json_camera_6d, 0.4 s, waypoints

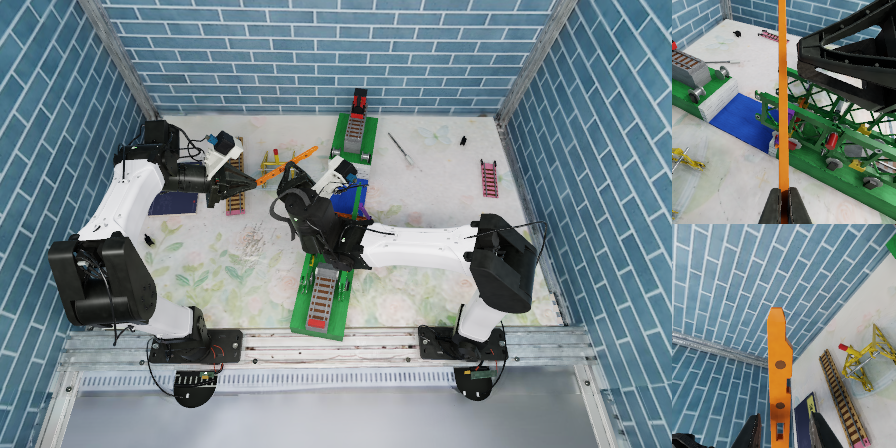R -85 -110 763, -27 -77 58, 43 45 79, 31. L -185 -87 787, 88 3 48, 28 77 -57, 6. Camera 890, 2 -49 -87
{"right": {"position": [-0.085, -0.110, 0.763], "rotation": [0.863, -0.462, -0.205, 0.426, 0.448, 0.786], "gripper": 0.031}, "left": {"position": [-0.185, -0.087, 0.787], "rotation": [0.385, -0.634, -0.671, 0.282, 0.773, -0.569], "gripper": 0.006}}

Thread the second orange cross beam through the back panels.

{"right": {"position": [-0.076, -0.095, 0.748], "rotation": [0.869, -0.448, -0.209, 0.425, 0.461, 0.779], "gripper": 0.032}, "left": {"position": [-0.185, -0.087, 0.787], "rotation": [0.385, -0.634, -0.671, 0.282, 0.773, -0.569], "gripper": 0.000}}
